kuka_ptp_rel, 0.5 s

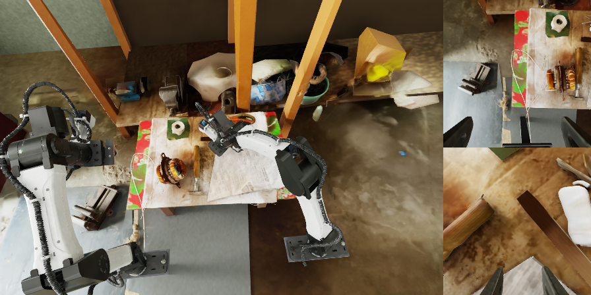R joints 37 125 95 -33 -3 -10, 418 8 44, 34 31 -89, 72 -69 3, 39. L joints 12 78 99 -85 6 12, 275 350 302, 47 -1 -88, -2 -100 0, 94. Camera -85 8 904, 50 -2 -87, -9 -100 -3

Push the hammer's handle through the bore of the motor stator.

R: PTP_REL {A1 8.56, A2 -5.17, A3 -7.16, A4 -0.54, A5 10.73, A6 19.29}
R: GRIP(36.4)
